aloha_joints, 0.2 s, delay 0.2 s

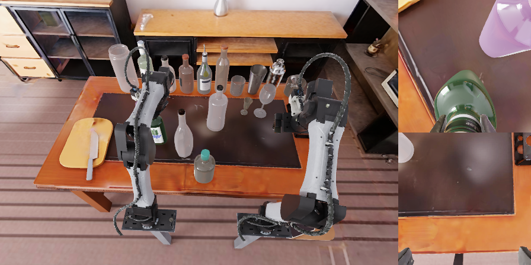R joints -12 77 98 -85 -5 -10, 271 -273 312, 45 0 -89, -1 -100 -1, 93. L joints -6 110 110 -83 -23 -69, 389 256 208, 15 38 -91, 90 -43 -3, 30. Camera -178 32 910, 57 2 -82, 4 -100 1
[-0.108, 1.922, 1.912, -1.440, -0.407, -1.206, 0.32, -0.211, 1.341, 1.706, -1.478, -0.094, -0.179, 1.00]

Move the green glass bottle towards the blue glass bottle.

[-0.078, 1.814, 1.858, -1.412, -0.485, -1.181, 0.00, -0.211, 1.341, 1.706, -1.478, -0.094, -0.179, 1.00]
